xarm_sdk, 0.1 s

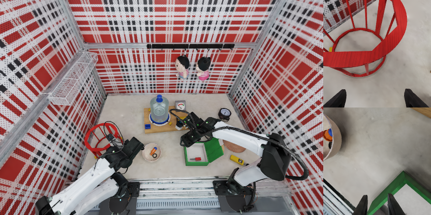R 215 -51 112, 8 37 -92, 60 -76 -25, 28. L 176 314 142, 61 42 -67, 63 -77 11, 78. Camera -140 91 837, 66 -2 -75, -2 -100 1
right.set_servo_cartesian([215.4, -51.1, 112.5, -164.7, -16.6, 33.6])
right.set_gripper_position(257)
left.set_servo_cartesian([175.6, 313.7, 142.3, 171.1, -47.1, 46.2])
left.set_gripper_position(710)

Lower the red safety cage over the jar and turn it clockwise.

right.set_servo_cartesian([197.7, -65.5, 103.8, -172.0, -12.5, 45.9])
right.set_gripper_position(252)
left.set_servo_cartesian([161.1, 349.5, 124.1, 179.0, -50.0, 44.9])
left.set_gripper_position(714)
